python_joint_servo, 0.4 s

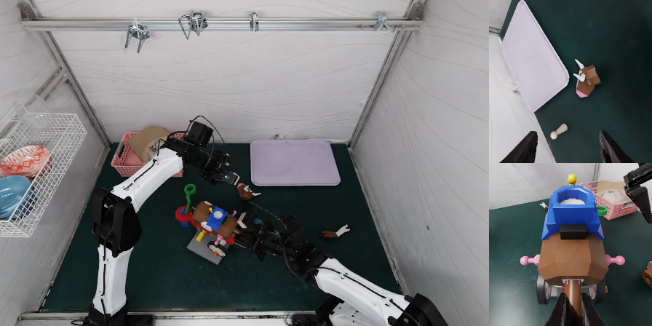R joints 43 58 24 11 -20 -12, 218 -53 169, 44 81 -38, 88 -47 2, 16. L joints -26 124 117 -50 23 101, 443 -4 183, 24 -58 -78, -65 50 -57, 59. Camera -125 -61 900, 65 -1 -76, -1 -100 0
right.servo_j([0.742, 1.019, 0.414, 0.196, -0.350, -0.214])
right.gripper.move(0.016)
left.servo_j([-0.461, 2.156, 2.037, -0.872, 0.403, 1.764])
left.gripper.move(0.059)

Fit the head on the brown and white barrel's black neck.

right.gripper.move(0.000)
left.servo_j([-0.439, 2.384, 2.059, -0.734, 0.444, 1.983])
